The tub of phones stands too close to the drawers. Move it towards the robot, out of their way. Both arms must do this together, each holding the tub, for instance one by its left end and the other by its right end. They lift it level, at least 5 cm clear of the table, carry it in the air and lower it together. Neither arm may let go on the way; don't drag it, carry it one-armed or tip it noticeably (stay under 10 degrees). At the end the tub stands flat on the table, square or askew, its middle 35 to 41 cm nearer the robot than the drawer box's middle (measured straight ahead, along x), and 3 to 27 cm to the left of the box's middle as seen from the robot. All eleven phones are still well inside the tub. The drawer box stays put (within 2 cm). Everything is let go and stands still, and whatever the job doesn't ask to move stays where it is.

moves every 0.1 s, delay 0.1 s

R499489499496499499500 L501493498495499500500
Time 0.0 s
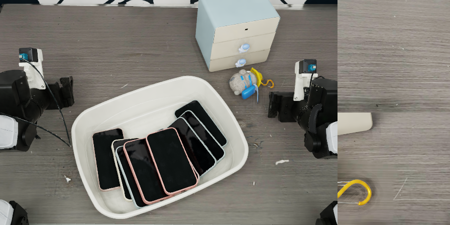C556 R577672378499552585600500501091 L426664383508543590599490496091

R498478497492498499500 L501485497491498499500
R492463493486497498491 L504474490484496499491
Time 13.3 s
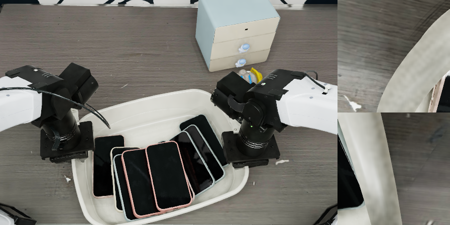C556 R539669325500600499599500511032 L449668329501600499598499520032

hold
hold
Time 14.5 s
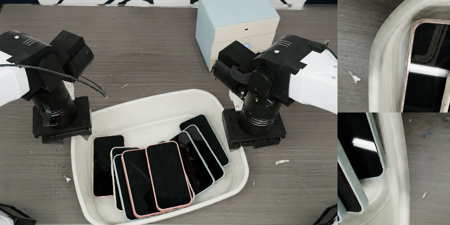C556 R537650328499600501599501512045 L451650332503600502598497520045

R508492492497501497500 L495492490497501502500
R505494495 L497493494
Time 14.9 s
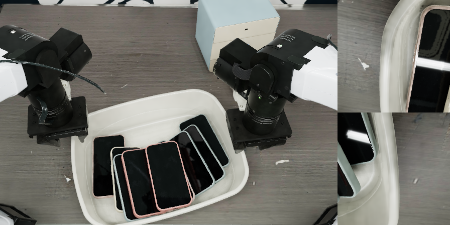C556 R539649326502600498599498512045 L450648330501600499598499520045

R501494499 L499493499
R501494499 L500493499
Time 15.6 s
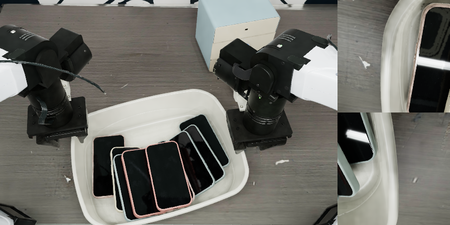C556 R539649326502600498599498512045 L450648330501600498598500520045

R500494500 L499495500
R500494500 L499497500
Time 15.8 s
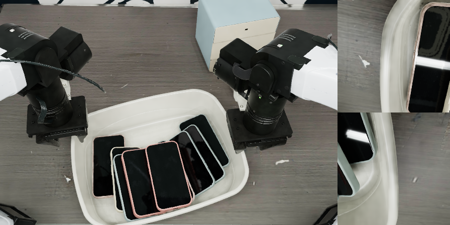C556 R539648326502600498599498512045 L450647330501600499598500520045

R501496499 L499498500
R501497499
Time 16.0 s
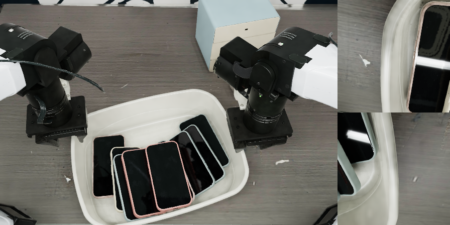C556 R539648326502600498599498511045 L450647330501600499598500520045

R501498499
hold
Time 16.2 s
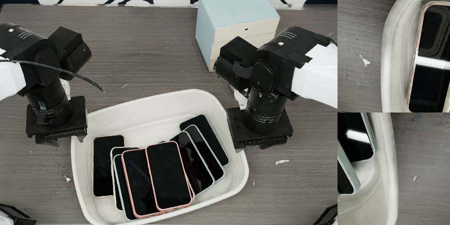C556 R539647326502600498599498511045 L450647329501600499598500520045

hold
hold
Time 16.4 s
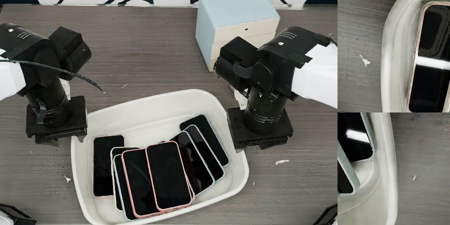C556 R540647325503600498599498511045 L450647329501600499598499520045

hold
hold
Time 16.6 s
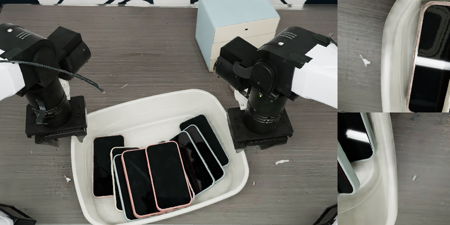C556 R540647325503600498599498511045 L450647329501600499598499520045

hold
hold
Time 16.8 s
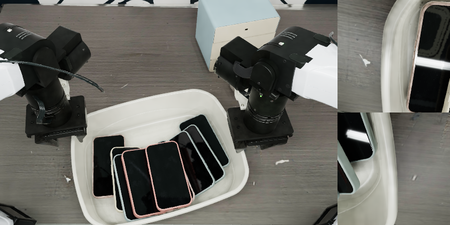C556 R540647325502600498599498511045 L450647329501600499598499520045

hold
hold
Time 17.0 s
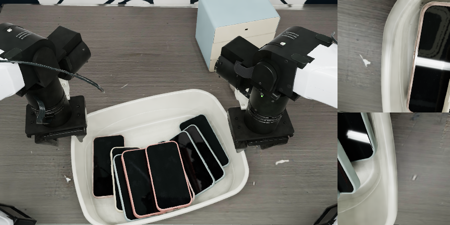C556 R540647325502600498599498511045 L450647330501600499598499520045

hold
hold
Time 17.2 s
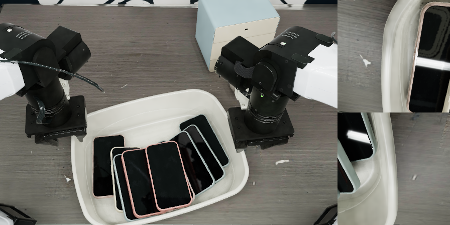C556 R540647325502600498599498511045 L450647330501600499598499520045

hold
hold
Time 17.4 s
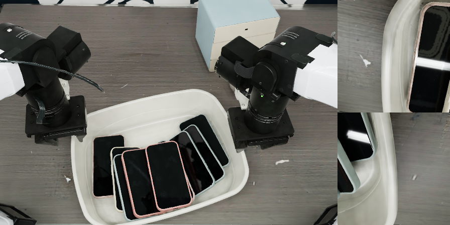C556 R540647325502600498599498511045 L450647330501600499598499520045

hold
hold
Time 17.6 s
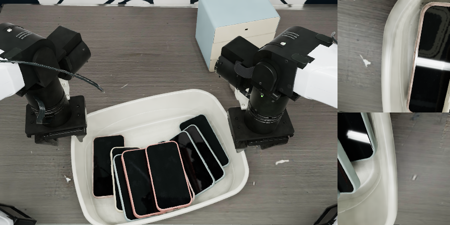C556 R540647325502600498599498511045 L450647330501600499598499520045

hold
hold
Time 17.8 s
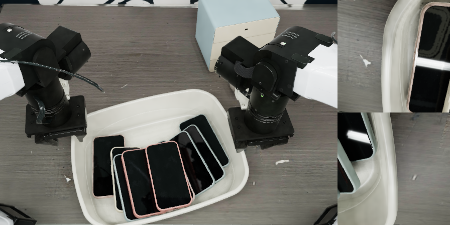C556 R540647325502600498599498511045 L450647330501600499598499520045

hold
hold
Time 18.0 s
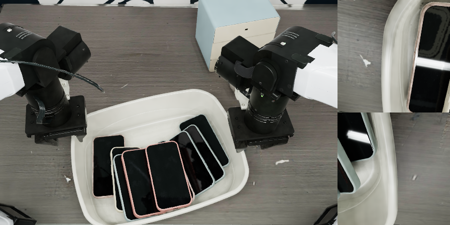C556 R540647325502600498599498511045 L450647330501600499598499520045

hold
hold
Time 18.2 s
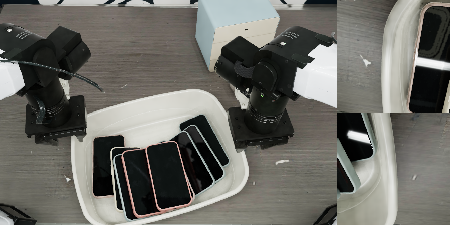C556 R540647325502600498599498511045 L450647330501600499598499520045

done
